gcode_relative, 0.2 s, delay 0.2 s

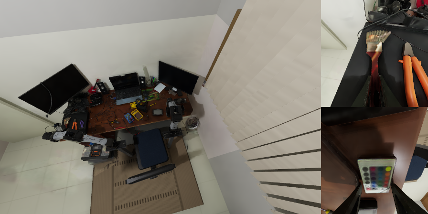R 234 -318 14, 0 9 -100, -99 12 1, 64. L 272 823 59, 77 12 -62, 17 -99 2, 19. Camera -348 -103 1239, 50 -10 -86, -21 -98 -1

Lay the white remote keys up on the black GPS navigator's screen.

T1 G91 G1 X0.2 Y-0.8 Z-1.0 A0.0 B0.0 C-0.5 S22.6
T2 G91 G1 X0.0 Y0.0 Z0.0 A0.1 B0.3 C0.0 S32.9
